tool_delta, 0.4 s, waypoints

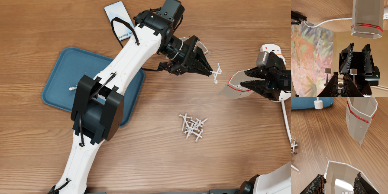R 298 754 313, -74 59 31, 40 1 92, 28. L 173 716 321, 84 41 -37, 39 3 92, 4. Camera 900, 0 95 32, 100 0 0

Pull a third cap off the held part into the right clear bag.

R546453522500520501499 L499500500500501500496
